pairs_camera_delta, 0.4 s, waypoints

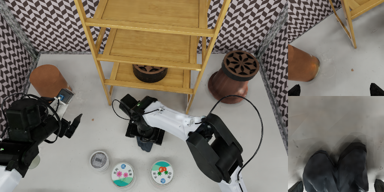R 6 168 846, 2 52 85, 96 22 -15, 94. L -253 42 696, 22 -38 90, 83 56 3, 94. Camera 830, -1 -51 -86

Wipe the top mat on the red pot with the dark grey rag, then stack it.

R: position x=+3 y=-32 z=-62 rotation rx=+1.2 ry=+1.0 rz=+3.4 grip=+1 | L: position x=+39 y=+24 z=+3 rotation rx=-12.9 ry=+2.5 rz=-2.2
